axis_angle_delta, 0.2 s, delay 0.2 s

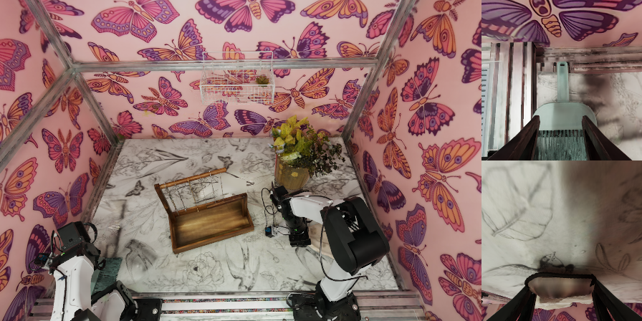R 226 -272 18, -2 -36 -93, 100 -3 -1, 67. L 104 465 72, 2 55 -84, 100 -5 0, 55. Camera -121 -51 885, 63 0 -77, -2 -100 -1

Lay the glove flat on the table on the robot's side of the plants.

right gripper: 9.2
left position: 0.1 1.5 -2.2; rotation: -0.27 0.47 0.84 0.8; gripper: 5.4
